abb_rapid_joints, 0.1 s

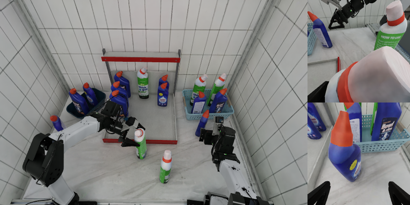R joints -6 63 27 7 -9 -3, 341 -348 139, 87 -2 -49, -4 -100 -4, 91. L joints -24 100 70 -34 67 62, 273 11 190, -22 -91 -35, -97 23 0, 83. Camera -116 -57 900, 65 1 -76, 1 -100 0
T_ROB_R: MoveAbsJ [-5.9,63.4,27.0,6.7,-9.2,-2.7], vmax, fine, tool0;
T_ROB_R: g_MoveTo 90.9;
T_ROB_L: MoveAbsJ [-24.2,99.7,70.2,-34.0,66.8,61.6], vmax, fine, tool0;
T_ROB_L: g_MoveTo 82.9;

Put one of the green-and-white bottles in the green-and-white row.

T_ROB_R: MoveAbsJ [-13.9,67.7,35.5,-1.2,-29.8,-17.0], vmax, fine, tool0;
T_ROB_R: g_MoveTo 92.1;
T_ROB_L: g_MoveTo 40.8;
